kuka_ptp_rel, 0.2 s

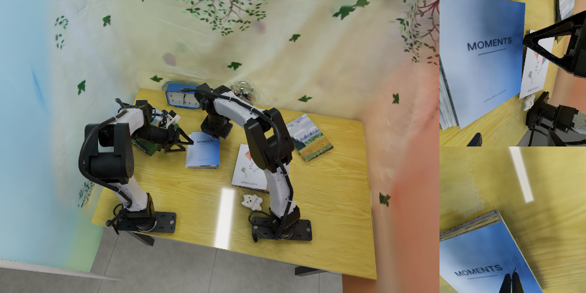R joints 37 119 93 -63 0 61, 320 9 63, 2 1 -100, -41 -91 -2, 0. L joints 5 95 53 -55 56 7, 257 114 104, 1 -83 -56, 3 -56 83, 53. Camera -199 -29 952, 48 2 -88, 5 -100 0

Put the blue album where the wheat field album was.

R: PTP_REL {A1 -0.14, A2 0.04, A3 -1.20, A4 1.09, A5 0.15, A6 -0.40}
L: GRIP(51.9)
